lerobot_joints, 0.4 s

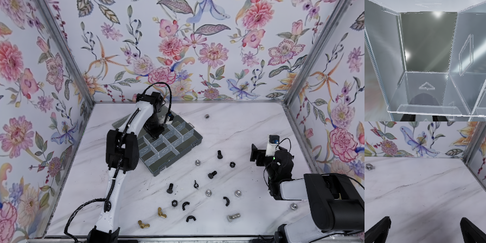R joints -1 89 17 53 3 -2, 378 -318 96, 95 -6 -31, -5 -100 4, 94. L joints -15 148 138 -79 0 35, 481 179 41, 2 1 -100, -76 -64 -3, 23. Camera -124 40 870, 64 0 -76, -1 -100 -1
{"right_j1.pos": -0.8, "right_j2.pos": 88.5, "right_j3.pos": 17.3, "right_j4.pos": 53.4, "right_j5.pos": 3.0, "right_j6.pos": -1.9, "right_grip.pos": 100, "left_j1.pos": -15.0, "left_j2.pos": 147.8, "left_j3.pos": 137.6, "left_j4.pos": -79.4, "left_j5.pos": -0.4, "left_j6.pos": 35.1, "left_grip.pos": 24}

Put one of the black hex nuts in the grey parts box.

{"right_j1.pos": -0.8, "right_j2.pos": 88.5, "right_j3.pos": 17.3, "right_j4.pos": 53.4, "right_j5.pos": 3.0, "right_j6.pos": -1.9, "right_grip.pos": 100, "left_j1.pos": -15.0, "left_j2.pos": 148.1, "left_j3.pos": 139.3, "left_j4.pos": -80.6, "left_j5.pos": 0.0, "left_j6.pos": 34.8, "left_grip.pos": 9}
